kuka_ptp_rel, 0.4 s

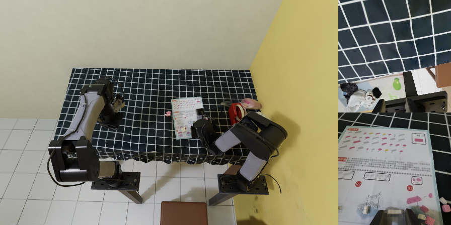R joints 43 99 21 42 26 17, 300 -93 15, 82 18 -55, 22 -98 1, 26. L joints 3 74 63 -78 1 18, 201 292 137, -1 0 -100, -25 -97 0, 25. Camera -174 30 879, 52 2 -85, 3 -100 -1

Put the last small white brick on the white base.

R: PTP_REL {A1 -3.71, A2 -13.58, A3 2.67, A4 -15.95, A5 -8.41, A6 -7.68}
R: GRIP(13.5)
L: GRIP(26.2)
